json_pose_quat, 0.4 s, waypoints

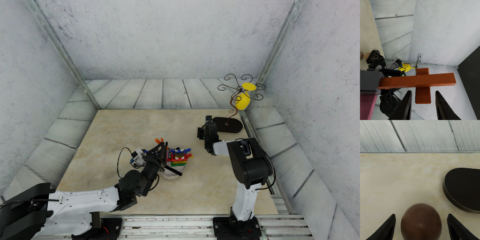R 499 -223 73, 87 0 -49, 0 -100 -1, 71. L 257 15 265, 92 -38 11, -1 24 97, 28. Camera -55 -55 792, 66 -1 -75, -1 -100 0
{"right": {"position": [0.499, -0.223, 0.073], "rotation": [0.001, -0.863, 0.003, -0.505], "gripper": 0.071}, "left": {"position": [0.257, 0.015, 0.265], "rotation": [0.660, 0.513, 0.429, 0.342], "gripper": 0.028}}

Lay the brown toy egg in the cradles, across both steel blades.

{"right": {"gripper": 0.057}}
